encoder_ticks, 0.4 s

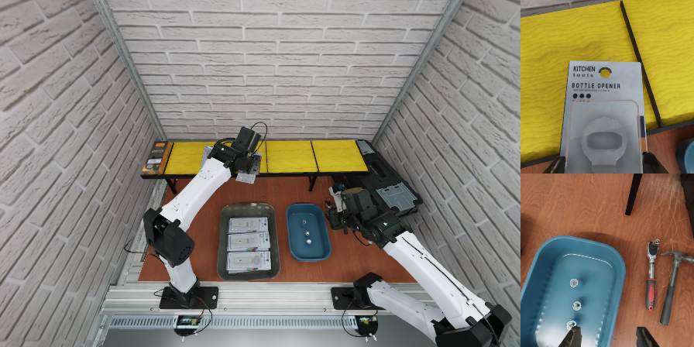R joints 26 53 50 -47 7 8, 248 -209 197, 61 16 -78, 26 -97 1, 42. L joints -32 101 106 -57 -12 -17, 408 99 280, 62 -13 -78, -20 -98 1, 50. Camera -124 61 886, 63 -1 -78, 0 -100 1
2340,2656,2615,1510,2129,2135,42,1688,3195,3254,1394,1907,1852,50

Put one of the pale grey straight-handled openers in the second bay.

2340,2656,2616,1510,2128,2132,42,1697,3381,3477,1340,1808,1737,48
